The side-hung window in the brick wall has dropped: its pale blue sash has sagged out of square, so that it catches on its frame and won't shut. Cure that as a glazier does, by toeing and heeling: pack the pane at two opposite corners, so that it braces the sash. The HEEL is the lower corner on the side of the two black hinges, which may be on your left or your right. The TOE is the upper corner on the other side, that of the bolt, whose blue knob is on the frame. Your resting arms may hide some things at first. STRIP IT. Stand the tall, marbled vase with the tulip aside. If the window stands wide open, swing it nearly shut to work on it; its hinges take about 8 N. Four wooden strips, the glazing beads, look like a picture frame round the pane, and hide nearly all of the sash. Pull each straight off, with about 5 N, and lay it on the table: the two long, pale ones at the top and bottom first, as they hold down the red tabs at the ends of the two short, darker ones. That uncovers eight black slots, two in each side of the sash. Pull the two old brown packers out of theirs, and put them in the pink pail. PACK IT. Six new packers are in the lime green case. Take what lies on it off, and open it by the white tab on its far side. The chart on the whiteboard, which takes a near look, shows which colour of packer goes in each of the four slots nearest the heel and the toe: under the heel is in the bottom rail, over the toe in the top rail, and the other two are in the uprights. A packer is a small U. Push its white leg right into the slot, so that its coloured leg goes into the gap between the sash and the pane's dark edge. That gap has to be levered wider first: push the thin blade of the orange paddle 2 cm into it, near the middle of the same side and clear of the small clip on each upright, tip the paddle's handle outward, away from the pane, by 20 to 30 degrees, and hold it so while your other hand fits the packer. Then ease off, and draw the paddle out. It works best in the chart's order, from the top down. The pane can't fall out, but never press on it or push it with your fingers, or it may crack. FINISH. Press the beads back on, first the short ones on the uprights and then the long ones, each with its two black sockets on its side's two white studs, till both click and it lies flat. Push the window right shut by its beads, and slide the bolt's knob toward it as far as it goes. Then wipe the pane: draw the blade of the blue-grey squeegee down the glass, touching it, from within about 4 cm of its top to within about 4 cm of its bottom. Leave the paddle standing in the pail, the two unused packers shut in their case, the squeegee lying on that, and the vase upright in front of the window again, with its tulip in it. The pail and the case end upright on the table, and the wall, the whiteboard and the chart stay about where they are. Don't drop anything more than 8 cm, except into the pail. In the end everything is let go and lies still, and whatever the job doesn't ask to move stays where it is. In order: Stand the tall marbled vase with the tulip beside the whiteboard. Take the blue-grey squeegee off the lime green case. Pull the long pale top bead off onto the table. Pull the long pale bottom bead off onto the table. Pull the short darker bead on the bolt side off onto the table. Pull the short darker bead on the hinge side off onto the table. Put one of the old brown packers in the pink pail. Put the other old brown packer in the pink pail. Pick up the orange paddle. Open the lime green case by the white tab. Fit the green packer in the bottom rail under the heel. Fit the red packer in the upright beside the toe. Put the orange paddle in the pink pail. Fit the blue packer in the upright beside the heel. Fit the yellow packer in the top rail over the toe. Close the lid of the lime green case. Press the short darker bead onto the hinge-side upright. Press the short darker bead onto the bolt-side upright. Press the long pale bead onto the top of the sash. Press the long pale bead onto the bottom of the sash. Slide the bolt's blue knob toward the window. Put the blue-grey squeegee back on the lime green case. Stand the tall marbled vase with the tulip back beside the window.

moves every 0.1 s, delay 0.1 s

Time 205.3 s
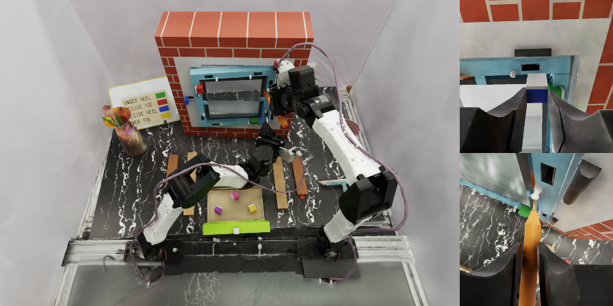C559 R537671399463558572590504543019 L534700399536502593499600498023

R503498501500503500490 L503488509502501499490
R503499501500503501490 L504487507502502499490
R503498501500503501490 L504486506502502499490
R503498501500503501490 L503486506503502498490
R503498501500503501490 L503486506503501498490
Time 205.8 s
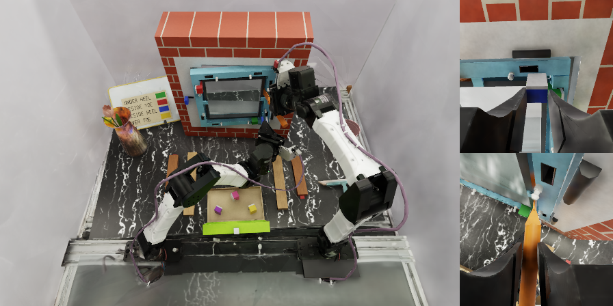C559 R537671399463558572590504543019 L535700401536502593499600498023

R503498501500503501490 L502487505503501498490
R503498501500503501490 L501491504
R503498501500503501490 L500496501
R503498501500503501490
R503498501500503501490
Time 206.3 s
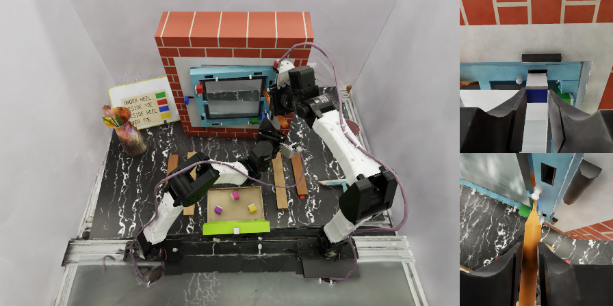C559 R537671399463558572590504543019 L535697402537500593500600500023

R503498501500503501490
R503498501500503501490
R503498501500503501490 L500499501
R503498501500503501490 L499500502
R503498501500503501490 L499501503500499500490
R503498501500503501490 L499502504
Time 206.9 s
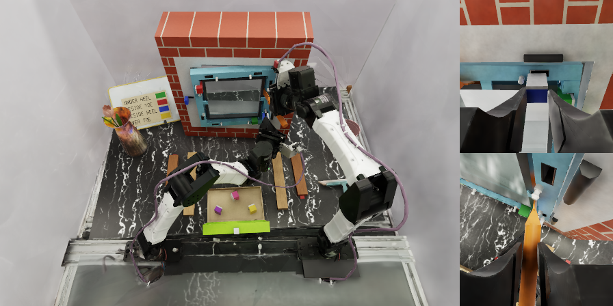C559 R537671399463558572590504544019 L535697402537499593500600501023

R503498501500503501490 L499502505
R503498501500503501490 L499502506499499500490
R503498501500503501490 L500502505
R503498501500503501490 L500502503
R503498501500503501490 L501504502
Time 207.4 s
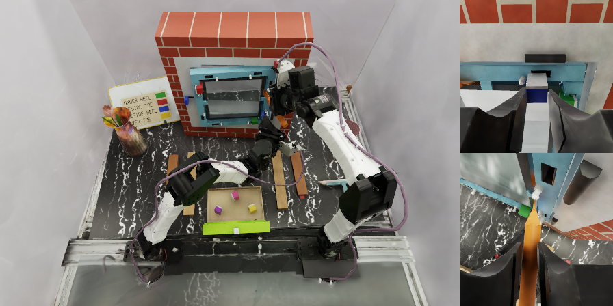C559 R537671399463558572590503544019 L535696404536499593501600501023

R503498501500503501490 L501505501
R503498501500503501490 L501505501
R503498501500503501490 L501505501
R503498501500503501490 L501505501
R503498501500503501490 L501505501
R503498501500503501490 L501504501
R503498501500503501490 L500504501
R503498501500503501490 L500504501
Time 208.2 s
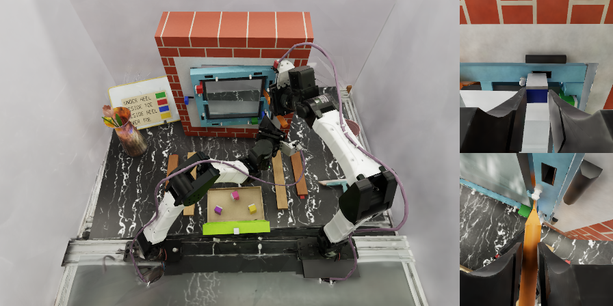C559 R537671399463558572590503544019 L535696404536499593501600501023

R503498501500503501490 L500504501
R503498501500504501490 L500504501
R503498501500503501490 L500504501
R503498501500503501490 L500504501
R503498501500504501490 L500504501
R503498501500504501490 L500504501
R503498501500504501490 L500504496
R503498501500504501490 L500505492
R503498501500504501490 L500505489
R503498501500504501490 L500505489
R503498501500504501490 L500505487
R503498501500504501490 L499505485
R503498501500504501490 L498505483
R503498501500504501490 L498504481
R503498501500504501490 L499500482
R503498501500504501490 L497497485
R503498501500504501490 L496493489501498498490
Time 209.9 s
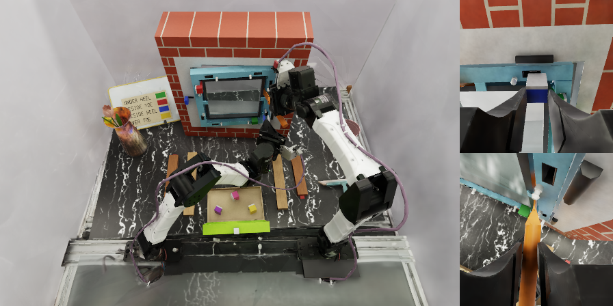C559 R537671399463558572590503544019 L536699401538501593498600499023

R503498501500504501490 L495492490501498498490
R503498501500504501490 L495492490501498497490
R503498501500504501490 L495492490501498497490
R503498501500504501490 L496490491501498497490
R503498501500504501490 L497486494502499496490
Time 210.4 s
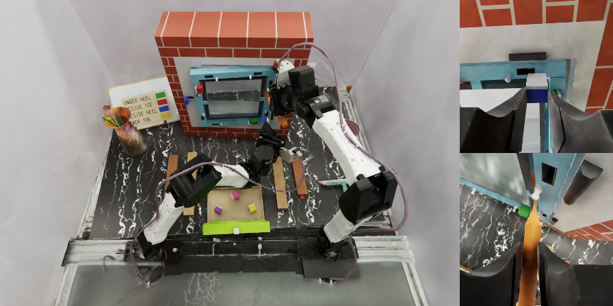C559 R537671399463558572590503544019 L535702399536504593496600498023

R503498501500504501490 L498482498503499496490
R503498501500504501490 L498484500502499496490
R503498501500504501490 L499491501501500497490
R503498501500504501490
R503498501500504501490 L501502501
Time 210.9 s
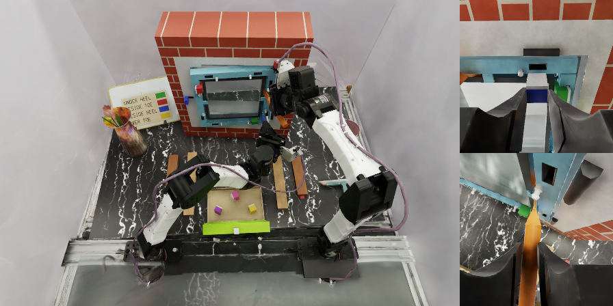C559 R537671399463558572590503544019 L535697398535500594501600500023

R503498501500504501490 L501503501
R503498501500504501490 L501503500
R503498501500504501490 L501503500
R503498501500504501490 L501503500
R503498501500504501490 L501503500
R503498501500504501490 L501503500
R503498501500504501490 L501503500
R503498501500504501490 L501503500
R503498501500504501490 L500503504
R503498501500504501490 L501502507
R503498501500504501490 L501502509
R503498501500504501490 L501502511
R503498501500504501490 L501502514
R503498501500504501490 L500503516
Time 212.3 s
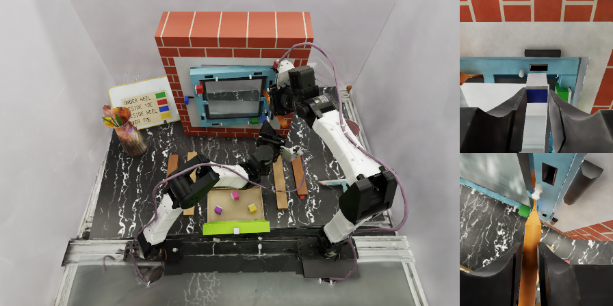C559 R537671399463558572590503544019 L535697399536499593502600500023

R503498501500504501490 L500505515
R503498501500504501490 L501508511
R503498501500504501490 L502511508499500503490
R503498501500504501490 L502511508499500503490
R503498501500504501490 L502511508499500503490
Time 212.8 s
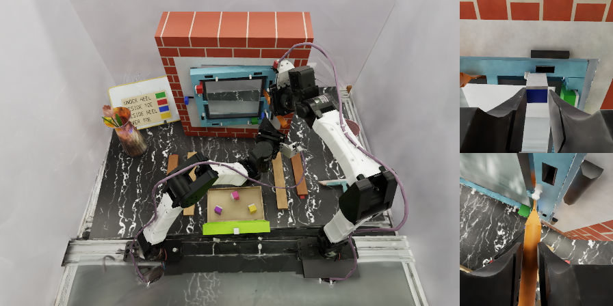C559 R537671399463558572590503544019 L534695401536498593503600501023

R503498501500504501490 L502511507499500503490
R503498501500504501490 L502511506499500503490
R503498501500504501490 L501510504499500503490
R503498501500504501490 L501506502
R503498501500504501490
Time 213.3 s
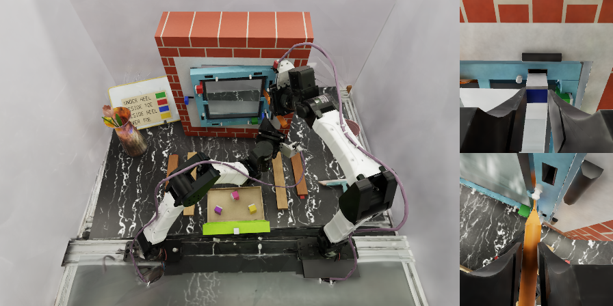C559 R537671399463558572590503544019 L535698402536500593501600500023

R503498501500504501490 L500498500
R503498501500504501490 L500497500
R503498501500504501490 L499497500
R503498501500504501490 L499498500
R503498501500504501490 L499498500
R503498501500504501490 L499498500
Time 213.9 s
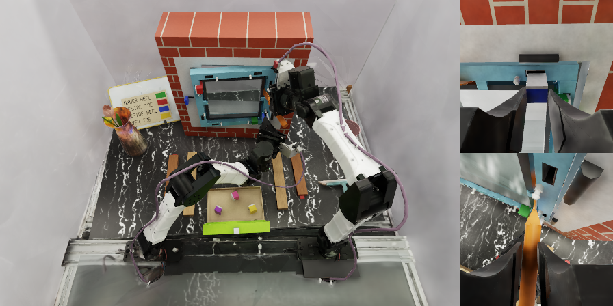C559 R537671399463558572590503544019 L535698403536500593500600500023

R503498501500504501490 L500498500
R503498501500504501490
R503498501500504501490
R503498501500504501490 L500498501
R503498501500504501490 L500498503
R503498501500504501490 L499498504
R503498501500504501490 L500499505
R503498501500504501490 L500501504
R503498501500504501490 L501502502
R503498501500504501490 L501502501
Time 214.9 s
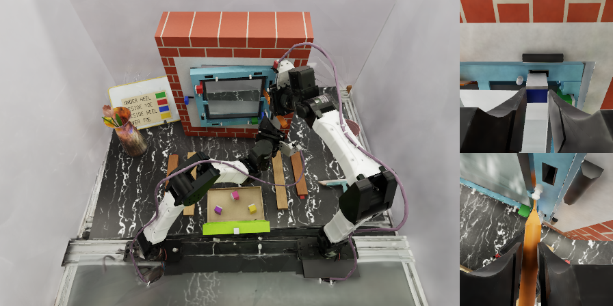C559 R537671399462558572590503544019 L535697404536499593501600500023

R503498501500504501490 L501502501
R503498501500504501490 L501502501
R503498501500504501490 L501502501
R503498501500504501490 L501502501
R503498501500504501490 L501502501
R503498501500504501490 L501502501
R503498501500504501490
R503498501500504501490
R503498501500504501490
R503498501500504501490
R503498501500504501490
R503498501500504501490
R503498501500504501490
R503498501500504501490
R503498501500504501490 L499501501
R503498501500503501490 L499501503
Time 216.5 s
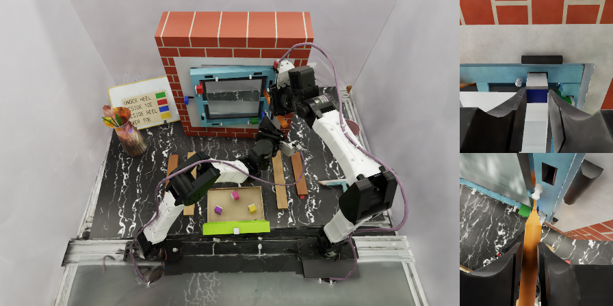C559 R537671399462558572590503544019 L535697404536499593501600500023

R503498501500503501490 L499501505
R503498501500503501490 L499501507
R503498501500503501490 L500500506
R503498501500503500490 L500500503
R503498501500503500490
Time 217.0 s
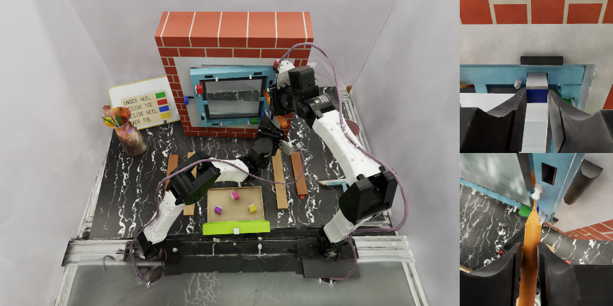C559 R537671399462558572590504544019 L535697406536499593501600500023

R503498501500503500490
R504498501500503500490
R504498501500503500490
R503498501
R503498501
R503498501
R503498501
R503498501
R503498501
R503498501
R503498501 L500499504
R503498501 L499499507500499500490
R504498501 L499499506
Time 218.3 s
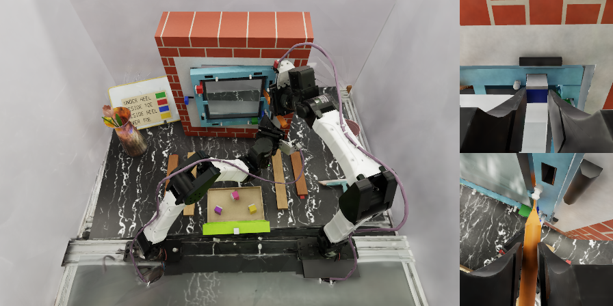C559 R537671399463558572590504544019 L535697406536500593500600500024

R503498501 L500500507
R503498501 L500500508
R503498501 L500500507
R503498501 L499500508500499499490
R503498501 L500500508500498499490
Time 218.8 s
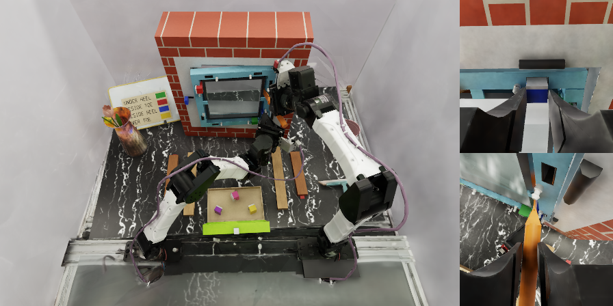C559 R537671399463558572590504543019 L535697409535500593500600500023

R503498501 L500500507
R503498501 L500500506
R503498501 L499500506
R503498501 L500500505
R503498501 L500500505
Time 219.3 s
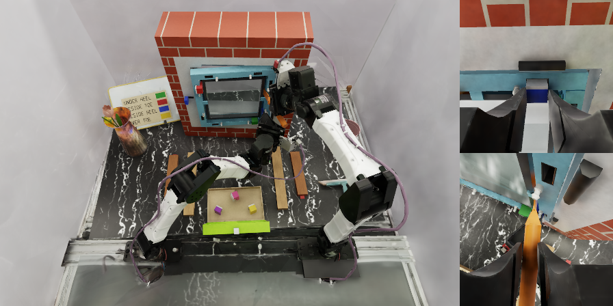C559 R537671399463558572590504543019 L535697409534501594500600499023

R503498501 L500500505
R504498501 L500500505
R503498501 L500500505
R503498501 L500500505
R503498501 L500500505
R503498501 L499500506
R503498501 L500500505
R503498501 L500500505
R503498501 L500500505
R501498499499504500490 L499500505501500499514
R498498497499506499490 L500500505501500499509
R498498497499506499490 L500500505501500499508
R499498497499506499490 L499499504
R497498495498510500490 L501499491
R494498492498515500490 L501499481
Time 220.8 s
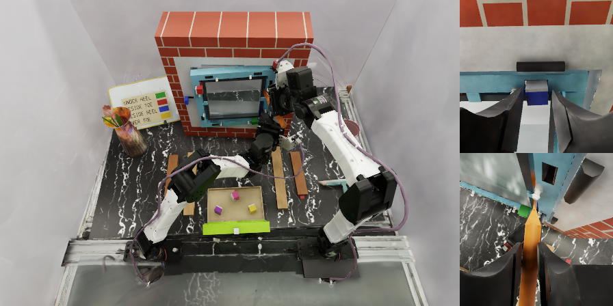C559 R537671399465558574591503541019 L535698410534501594500600499032

R496498485498514500490 L500500472499500499500
R498498478498511501490 L498502463498500498500
R498498471497506503490 L491504456492500494515
R499498464497504504490 L485508452487500490515
R498498463496503504490 L478512452482500487512
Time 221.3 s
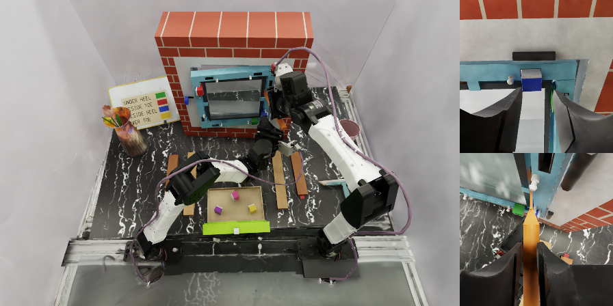C559 R538670396476558578595498531018 L533701403535503594501600496040

R496501465496503504490 L472509456480499483500
R492504473495502505490 L477503467484498485500
R484506472494499507490 L476507466483498485500
R481508470493497508490 L476514464481499486500
R478508472493495508490 L479517467483499490500
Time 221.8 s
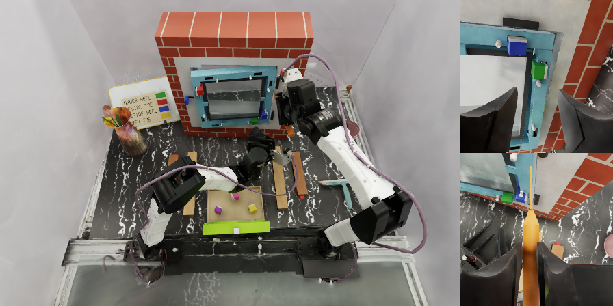C559 R544669388483556581597495524018 L525703391537516592516596477047

R477505477494495508490 L480516464481499488500
R476503483495495508490 L482515462480499486500
R470503486493496516490 L478520457477498486500
R464501487492495524490 L477520455475497485500
R459498487492495532490 L480519456475495485500
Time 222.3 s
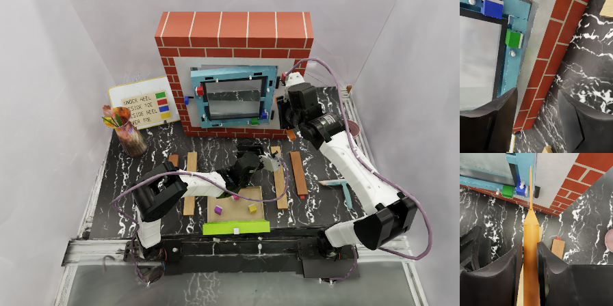C559 R544669385483557580597496523018 L517708381538530588530585458047

R455493487492495537490 L480522457474493486500
R454488488493495540490 L480524457473492488500
R452484489494495542490 L480526457473491489500
R451483489494494542490 L480525458473489490500
R450482489494493542490 L481524458473488491500
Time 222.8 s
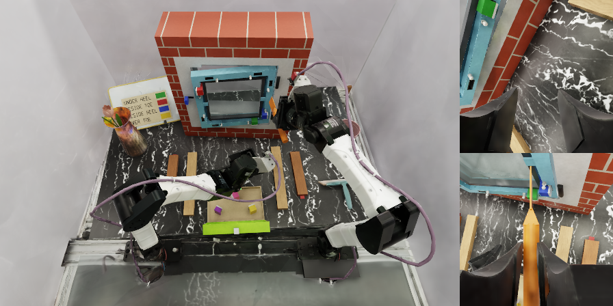C559 R539669384469553579595526519018 L513711370538546580549564440047

R450480490495493542490 L482522459473487491500
R451478489495493542490 L484518461474486491500
R452476489495493542490 L488510463475485490500
R453474488495493542490 L490506464475485490500
R454472488496492542490 L491505464475484491500
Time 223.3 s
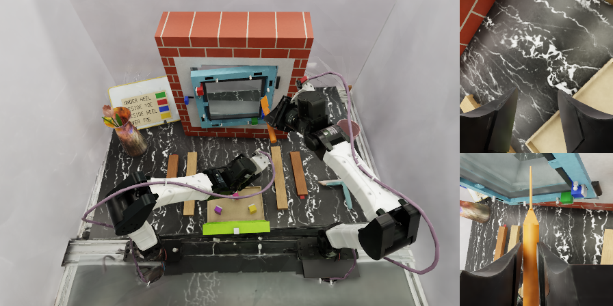C559 R531668384455541579580558515018 L508718359533565569565538434047

R455472488496492542490 L491506464476483492500
R455471487496491542490 L491506465476482493500
R455470486496491542490 L491507466477482494500
R455468484497490541490 L492506467477481495500
R455467483497490541490 L493507468477481496500
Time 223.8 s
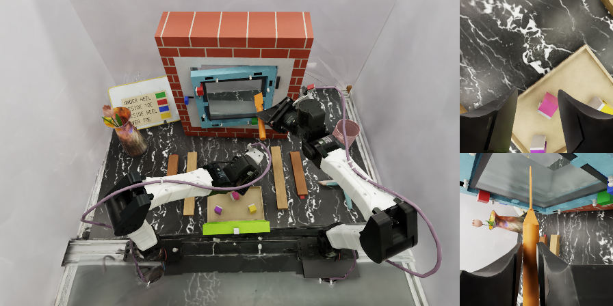C559 R525665386448524582554583510018 L508719350529578556580512442047

R456467483497490540490 L494508469477480497500
R458468484497490539490 L495511469477480499500
R462472489497490536490 L495512469477479501500
R464477493496491533490 L495510470478479502500
R467483500496490527490 L497508472479478503500
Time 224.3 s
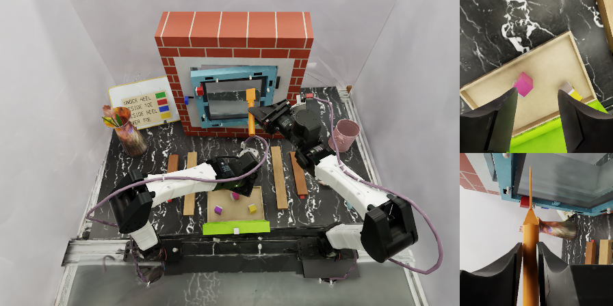C559 R518658385443503582521597511018 L510718343525587542592492461047

R469486503496490523490 L497506473479477504500
R472487508497489517490 L499506474480476506500
R474487510497489513490 L498505474480476507500
R475484505499488510490 L495505477485482507500
R477480498500488509490 L494505477485482508500
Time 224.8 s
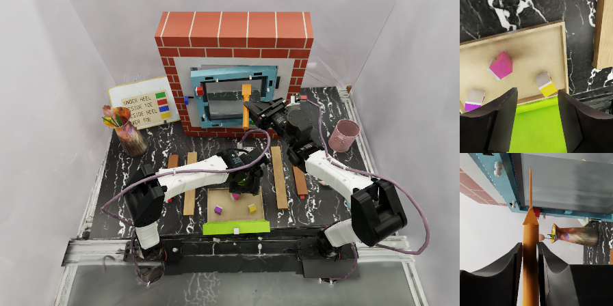C559 R514659393444497583506599508018 L515718338517595527598485492047

R478480492501488508490 L494504477484481509500
R479481492500489508490 L495504480487485508500
R479482492500490508490 L494506480487485509500
R480482492500490508490 L492506479488487509500
R482485492500491507490 L494505479487486509500
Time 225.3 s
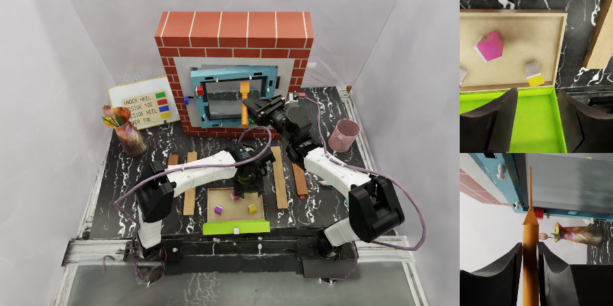C559 R513657393442495581504600509018 L517717336512598518599486510047

R486490493500493505490 L493505482490490508500
R490496494499495503490 L491507481490490508500
R493501494499496501490 L491508481490490508500
R495504495498497499490 L494508482490489508500
R497505497 L493508484491492508500
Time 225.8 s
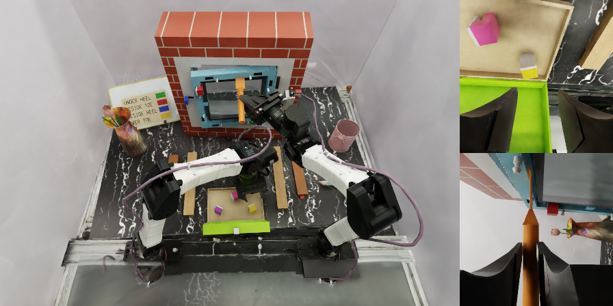C559 R510652392439490578497599510018 L519718333508599510596490525047

R499505499 L491507485493495508500
R500505499 L488505486495498508500
R500505500 L488504487497499507500
R501504500 L488504488497500507500
R501504500 L488505489497500507500
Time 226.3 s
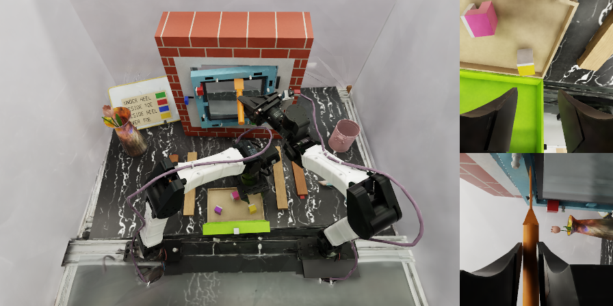C559 R509653391438491578497600509018 L520718332507600505595492531047

R501503500 L489505489498501506500
L491504492498501505500
L494504495499501503500
L495504498
L497503499
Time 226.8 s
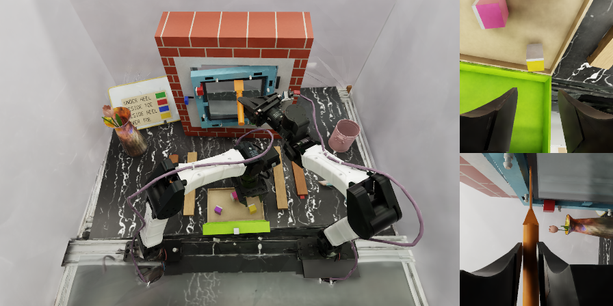C559 R509654392438493578498600507018 L518719330502600503595497531047

L498503500
L499502500
hold
hold
L501499501
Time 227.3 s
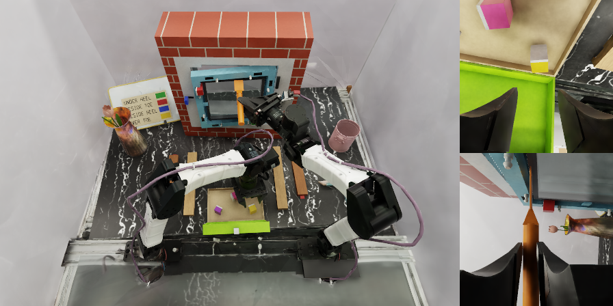C559 R509654392438493578498600508018 L517720329501600502595498531047

L501499502
L502499502
L502499501
L502499501
L502499501
L502499501
L502503501
L502507501500499500500
L502510500
L502512500
L502513500499498500500
L502513500
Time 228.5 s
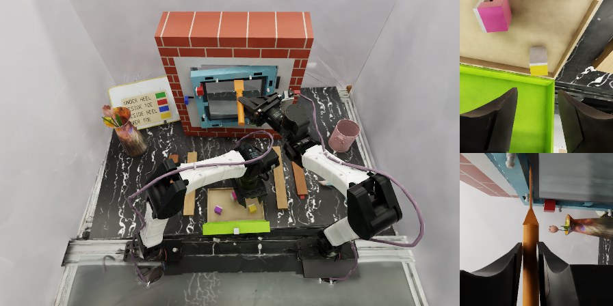C559 R509654391438492578498600508018 L517721329501600502595498531047

L502512499499497500500
L502508499
L502506500
L502504500
L501503499
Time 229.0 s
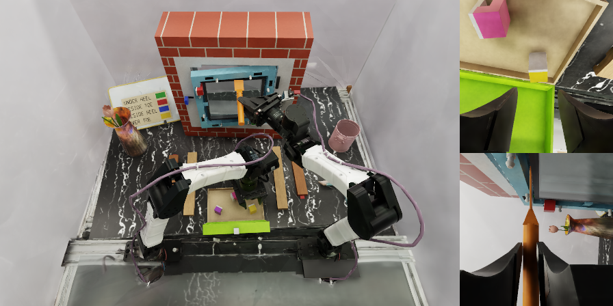C559 R509654391438492578498600508018 L518724329501600502595498532047

L501503499
L501503499
L500503499
L500502499
hold
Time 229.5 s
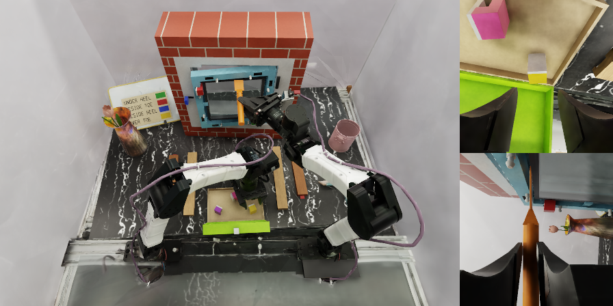C559 R509654391438492578498600508018 L518725329501600502594499533047

hold
hold
R500500503496501498490 L501505499500499500500
R499501505491501495490 L501511498500497500500
R499501505492501495490 L501516498500496500500
R499497504494501496490 L502517498500497500500
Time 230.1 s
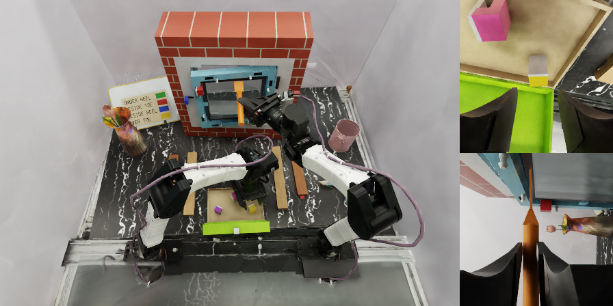C559 R509655392437496578500600504018 L517727329500600502594499535047

R500497502497501498490 L503516500
R500498502498501498490 L504514501
R500491503 L504509501
R500485503 L503505501
R500481502 L503501500
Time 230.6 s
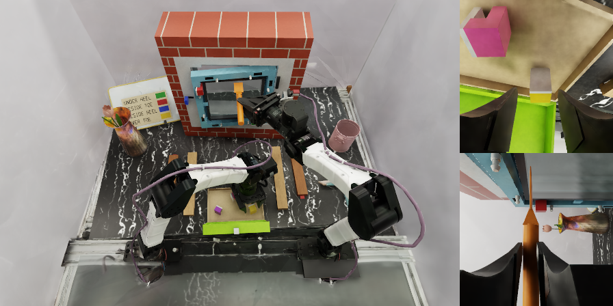C559 R509654392437501578502600501018 L518732329500600501593500537047

R501481502
R501487501
R501491501
R501495501
R501496505 L500500499500500500460
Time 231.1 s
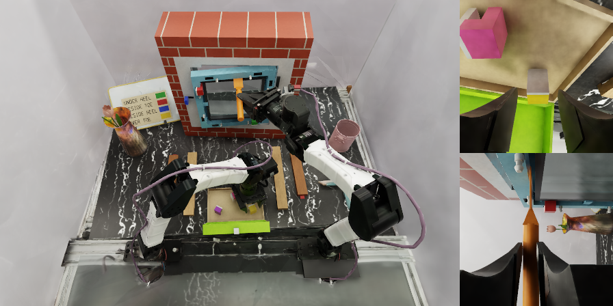C559 R509651392437501578502600501018 L518733329500600502593499537047

R500495508 L500499500500500500460
R500495509 L500499500500500500465
R499498511 L500499500500500500478
R499498513 L500499500500500500478
R499499515 L500499500500500500478
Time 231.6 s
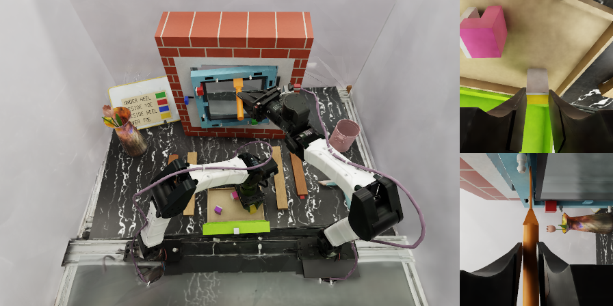C559 R509650393437502578503600500018 L518733329500600502593499537023

R499499513
R500499510
R500499508
R500499508
R500499508
R500499508
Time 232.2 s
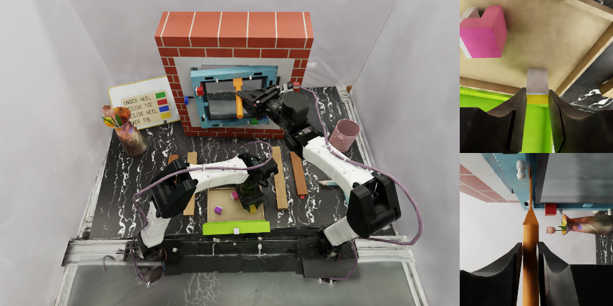C559 R508650394438502578503600500018 L518733329500600502593499537023

R500499507
R500499505
R500499502
hold
hold
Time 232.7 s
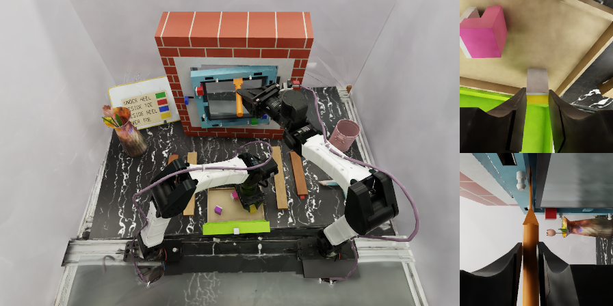C559 R508650396438501578503600500018 L518733329500600502593499537023

hold
R501494501494499502490 L500485500
R501489502487498503490 L499471500
R501486502481498503490 L499457502502500500490
R501484501477498504490 L497449503504501500490
R501484502476500504490 L489447507510502502490
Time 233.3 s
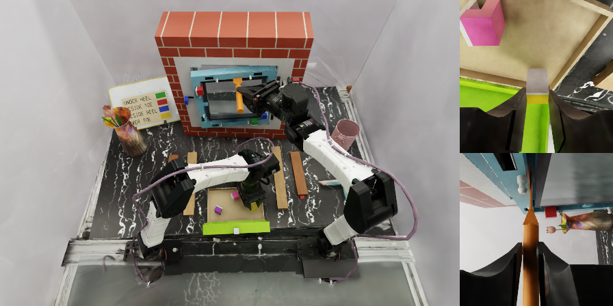C559 R508649397436510576504599490018 L519727329501600502593499537024

R501484502476500504490 L482446511516502503490
R501485503477501503490 L476447517523503505490
R501486504476501503490 L473448521527504507490
R502489503482502503490 L473450526529504507490
R502493502489503504490 L472451530530504508490
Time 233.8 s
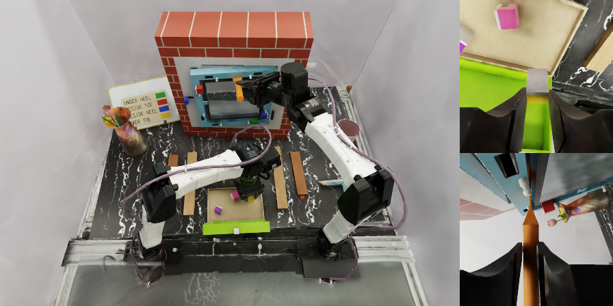C559 R508644398435531569505593463018 L515711332498598519594496534024

R502495501494504504490 L477463526524503506490
R502495501496504505490 L478462528524503506490
R502495501496504505490 L478460530525504507490
R502495501496504504490 L482464526522504506490
R502496501496503504490 L481459529524505505490
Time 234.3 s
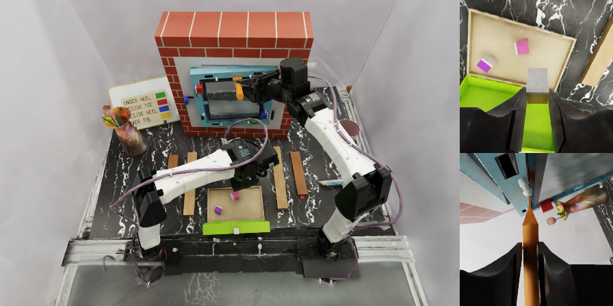C559 R508644398435534568506591460018 L509700339492590542595494530024

R502496501497503504490 L478456531526505506490
R502496501497503503490 L481460528523504505490
R502496501498503503490 L480457531525504505490
R502496501499502502490 L480456534526504506490
R502496501 L483460532524503505490
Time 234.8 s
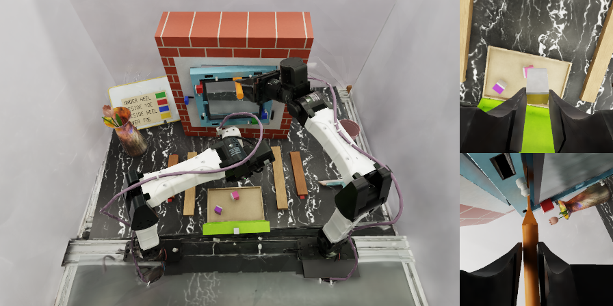C559 R508644398435534568503590457018 L503689347490578562597494523024

R502497501 L483457535526503505490
R502497501 L482456538527503505490
R502497501 L483461535525502505490
R502497501 L481459539526501505490
R502497501 L480456541527501505490
